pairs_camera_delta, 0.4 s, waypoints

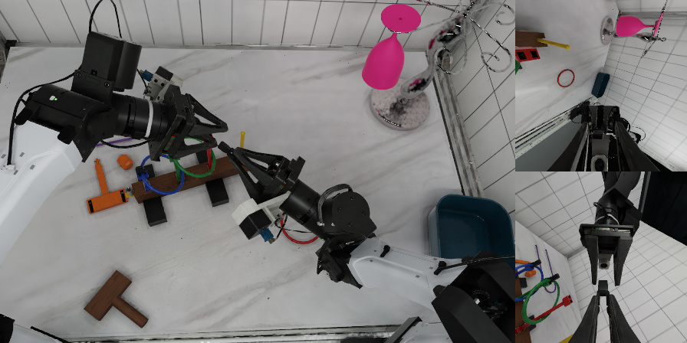R -30 -23 645, -81 -59 -7, 49 -60 -63, 15. L -69 -59 643, 82 12 56, 51 -60 -61, 33. Camera 849, 6 -42 -90

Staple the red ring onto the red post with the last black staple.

R: rotation rx=+0.1 ry=-0.1 rz=+0.1 grip=-12 | L: position x=-1 y=+14 z=-6 rotation rx=-6.1 ry=+7.4 rz=+7.3 grip=+1
